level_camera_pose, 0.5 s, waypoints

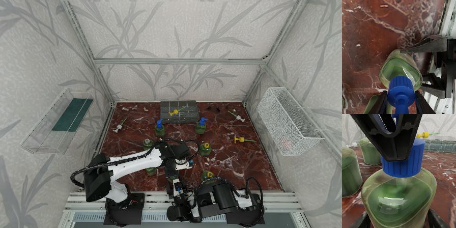R 8 851 224, -26 8 96, 96 0 26, 66. L 3 768 239, 14 99 2, 15 0 -99, 32. Camera 886, -1 77 64, 100 1 0
R502713306474508596596500526066 L501692310514599502515500401032

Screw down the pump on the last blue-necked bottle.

R502713306474508596596500526044 L501692309513599495464500407019
